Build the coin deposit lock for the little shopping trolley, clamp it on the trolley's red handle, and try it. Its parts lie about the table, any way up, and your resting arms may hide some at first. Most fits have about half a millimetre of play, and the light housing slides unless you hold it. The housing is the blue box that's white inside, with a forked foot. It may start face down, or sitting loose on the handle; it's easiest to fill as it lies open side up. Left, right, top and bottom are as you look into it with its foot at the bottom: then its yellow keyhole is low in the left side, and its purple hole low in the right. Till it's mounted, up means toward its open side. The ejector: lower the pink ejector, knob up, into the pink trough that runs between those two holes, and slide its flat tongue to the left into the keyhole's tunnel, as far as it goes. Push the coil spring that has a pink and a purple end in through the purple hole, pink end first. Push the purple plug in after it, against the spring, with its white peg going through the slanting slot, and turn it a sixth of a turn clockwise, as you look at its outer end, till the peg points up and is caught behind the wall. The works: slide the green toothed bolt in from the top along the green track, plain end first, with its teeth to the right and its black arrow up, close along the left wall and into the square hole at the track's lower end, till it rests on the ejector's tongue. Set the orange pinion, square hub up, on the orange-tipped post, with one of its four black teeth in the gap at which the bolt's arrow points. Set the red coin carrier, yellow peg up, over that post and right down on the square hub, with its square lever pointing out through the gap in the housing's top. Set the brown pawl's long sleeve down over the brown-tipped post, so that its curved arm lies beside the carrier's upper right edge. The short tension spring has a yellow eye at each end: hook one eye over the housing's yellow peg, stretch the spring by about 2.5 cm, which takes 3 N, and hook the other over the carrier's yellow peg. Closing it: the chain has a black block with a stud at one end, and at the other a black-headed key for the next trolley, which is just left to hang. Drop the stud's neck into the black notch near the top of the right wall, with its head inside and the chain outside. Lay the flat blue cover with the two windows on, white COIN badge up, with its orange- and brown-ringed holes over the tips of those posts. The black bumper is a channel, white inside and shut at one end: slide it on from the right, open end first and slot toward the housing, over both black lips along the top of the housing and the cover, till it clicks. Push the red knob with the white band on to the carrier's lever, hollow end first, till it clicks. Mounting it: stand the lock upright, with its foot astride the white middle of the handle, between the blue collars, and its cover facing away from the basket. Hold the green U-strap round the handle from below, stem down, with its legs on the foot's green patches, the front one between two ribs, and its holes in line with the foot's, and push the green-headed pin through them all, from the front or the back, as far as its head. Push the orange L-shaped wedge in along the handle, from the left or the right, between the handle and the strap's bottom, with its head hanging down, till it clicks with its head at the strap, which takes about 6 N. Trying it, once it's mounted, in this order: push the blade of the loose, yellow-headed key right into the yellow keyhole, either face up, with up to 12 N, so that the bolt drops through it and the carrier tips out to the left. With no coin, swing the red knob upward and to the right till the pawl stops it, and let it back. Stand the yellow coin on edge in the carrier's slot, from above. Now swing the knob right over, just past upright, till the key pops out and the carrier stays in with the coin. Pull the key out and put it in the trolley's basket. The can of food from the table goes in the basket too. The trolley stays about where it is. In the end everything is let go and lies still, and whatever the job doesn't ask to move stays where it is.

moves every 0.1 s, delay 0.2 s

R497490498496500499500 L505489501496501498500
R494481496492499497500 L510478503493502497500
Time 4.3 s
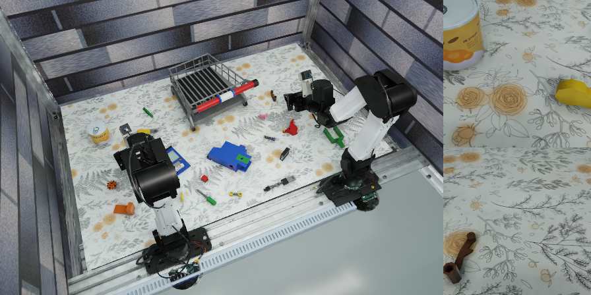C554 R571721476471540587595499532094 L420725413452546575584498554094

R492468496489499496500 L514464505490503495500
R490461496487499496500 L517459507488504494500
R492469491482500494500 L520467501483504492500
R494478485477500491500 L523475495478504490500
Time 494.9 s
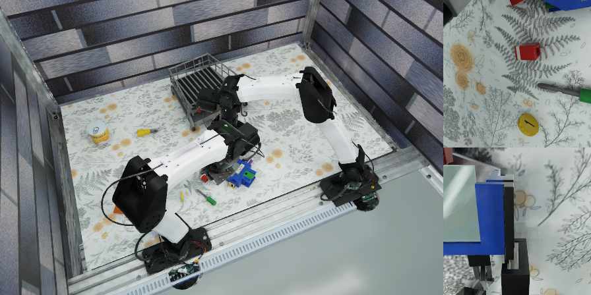C554 R504727421499600501418499557013 L483704374469591527563541435017

L473500471478503483500
L477500472478505479500
L485501476481507476500
L491501481483509473500
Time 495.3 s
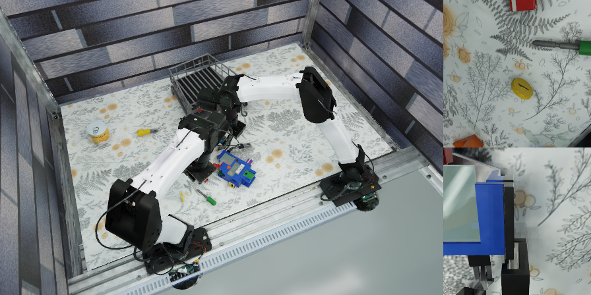C554 R504727421499600501418499557013 L472703368481598510571520433017

L497501488488510471500
L501501495492509469500
L505502503496509468500
L508501508499508467500
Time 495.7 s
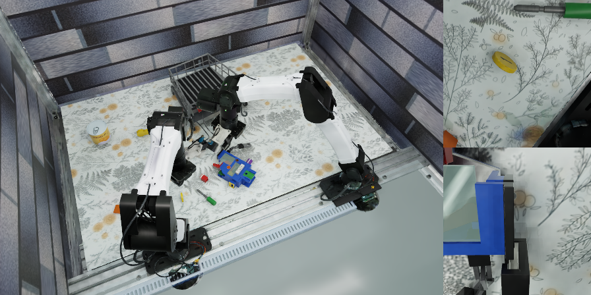C554 R504727421499600501418499557013 L465704364504600494574493433017

L510502514503507466500
L512502519506505466500
L514503525510504467500
L515504531513502468500
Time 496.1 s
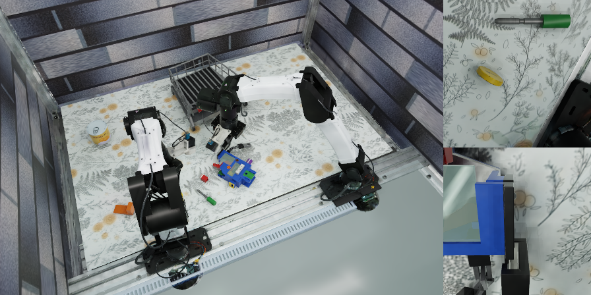C554 R504727421499600501418499557013 L463707367532594489569469434017

L516506539516500469500
L516509544518498470500
L518511547519496473500
L519512548519495475500
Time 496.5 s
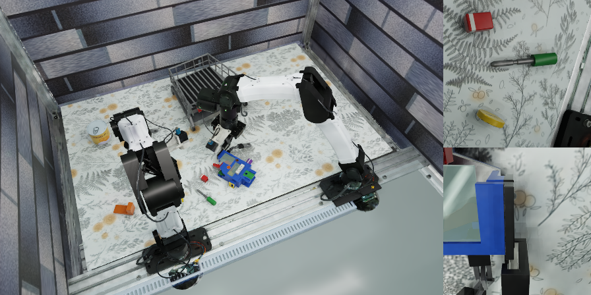C554 R504727421499600501418499557013 L465712375556583495559456432017

L519510543517495478500
L520512543515495481500
L521513543514495483500
L523514542513495484500
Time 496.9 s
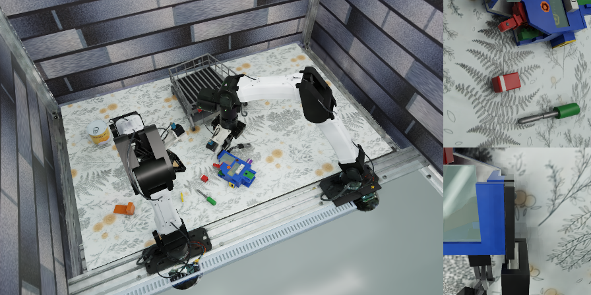C554 R504727421499600501418499557013 L468718388570571507554455429017

L519510534511495487500
L517508530509495489500
L516505526508496490500
L516506523506497490500
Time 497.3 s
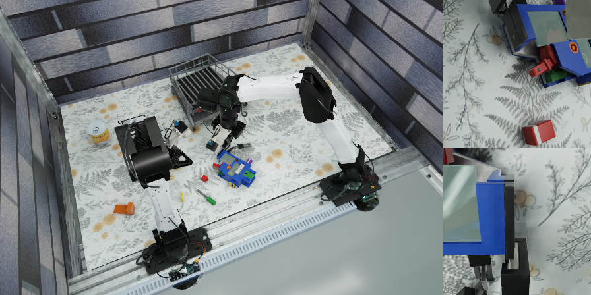C554 R504727421499600501418499557013 L473724397575565515552457426017

L514505519504497491500
L513503515504497491500
L512501512503497492500
L511500510503498492500
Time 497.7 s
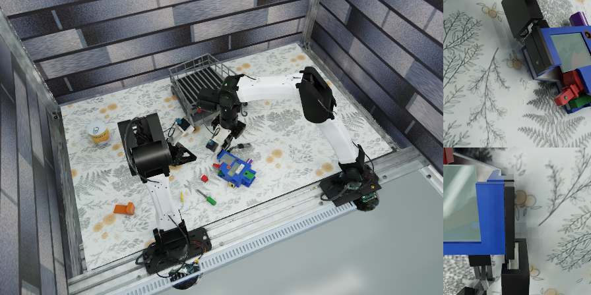C554 R504727421499600501418499557013 L475727404576562519552459425017

L511501509502498492500
L511501508502499492500
L511500507502499492500
L510498505502499493500
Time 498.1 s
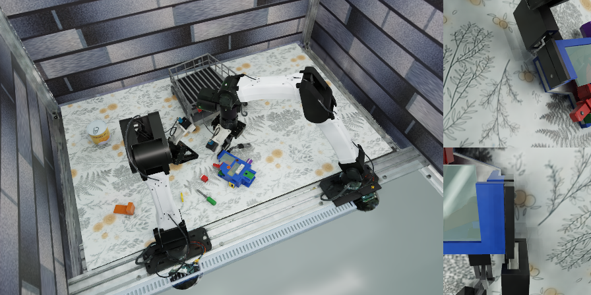C554 R504727421499600501418499557013 L476729406577561521552459425017

L508497503502499493500
L508496501502500493500
L508496499501500493500
L508496498501500493500
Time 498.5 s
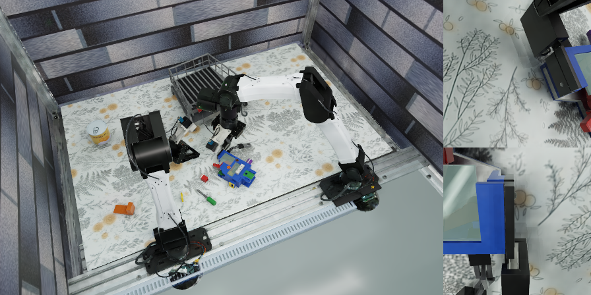C554 R504727421499600501418499557013 L477730408577560522553460425017

L508496498501500493500
L507496499500500494500
L505497500500500496500
L502498500
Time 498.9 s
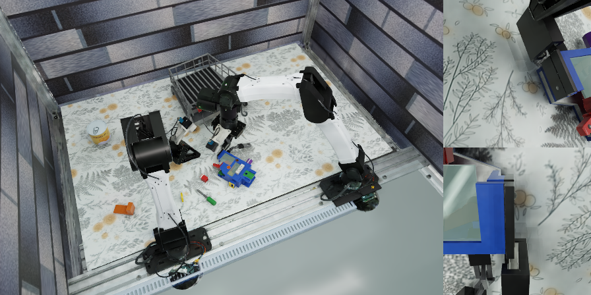C554 R504727421499600501418499557013 L478729408579557522551458425017

hold
hold
hold
hold
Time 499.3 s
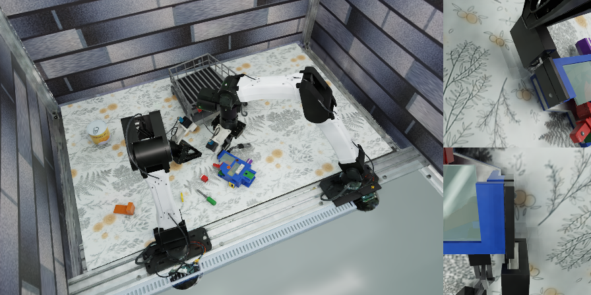C554 R504727421499600501418499557013 L479729408581555522550457425017

R499501499499500500490
R499502498498499500490
R499502498
R499501498
R499501498
R499501498
R499501498
R499501499
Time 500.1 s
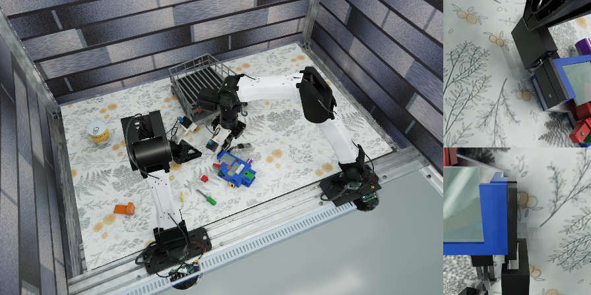C554 R504727420499600500418499557013 L479729408581555522550457425017

hold
hold
hold
hold
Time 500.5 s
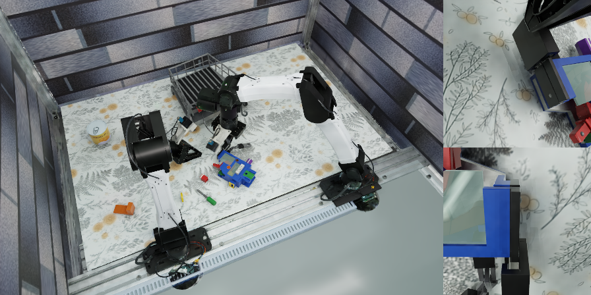C554 R504727420499600500417499556013 L479729408581555522550457425017

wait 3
R499502501
R499504501
R499503501
R499503500
R499503500
R499503501
R499503501
R499503500
R499503500
R500503500
R500503501
R501503500
R501503500
R501503500
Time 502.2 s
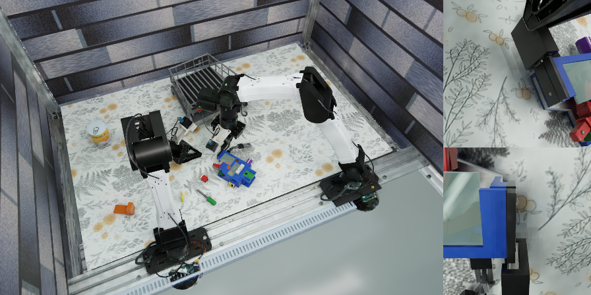C554 R503727420498600500417499556013 L479729408581555522550457425017

R502503500
R501503500
R501502499
R501501499
R501501500
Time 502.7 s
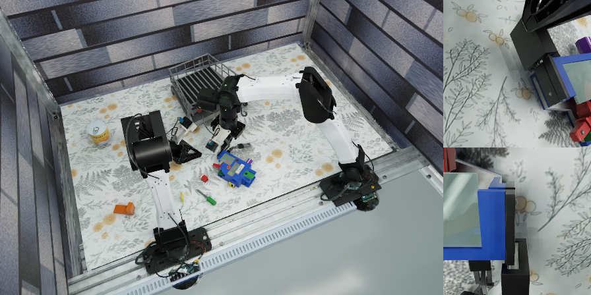C554 R503728420499600500417499556013 L479729408581555522550457425017

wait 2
R503500499500500498490
R505500498500500497490
R504500496501501497490
R502499496
R500498495
R498498495
R495497495
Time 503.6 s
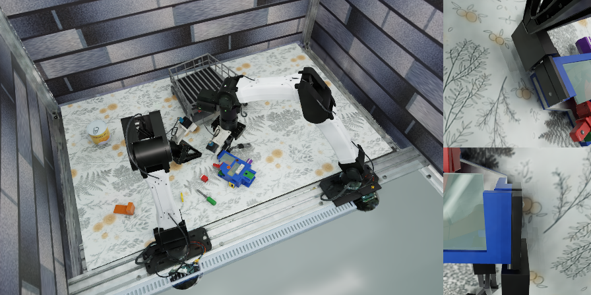C554 R504728419500600499417501556013 L479729408581555522550457425017

R492496495501502501490
R490495495501502503490
R492495495501502503490
R492494496501501503490
